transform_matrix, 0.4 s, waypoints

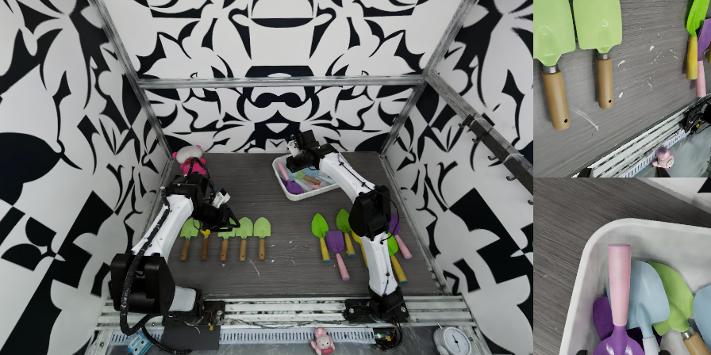R 537 -54 156, 53 29 -80, 47 -88 0, 41. L 236 177 172, -1 -64 -77, 0 -77 64, 37. Camera -120 64 884, 63 -1 -78, -1 -100 0
right matrix: 0.701 0.472 0.535 0.537 0.375 -0.882 0.286 -0.054 0.606 0.000 -0.795 0.156; gripper: 0.041
left matrix: 1.000 0.003 -0.013 0.236 -0.006 -0.772 -0.636 0.177 -0.012 0.636 -0.772 0.172; gripper: 0.037

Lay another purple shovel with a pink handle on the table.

right matrix: 0.744 0.469 0.476 0.575 0.393 -0.883 0.256 -0.035 0.540 -0.003 -0.841 0.054; gripper: 0.042
left matrix: 1.000 0.004 -0.014 0.236 -0.006 -0.772 -0.635 0.177 -0.013 0.635 -0.772 0.172; gripper: 0.038
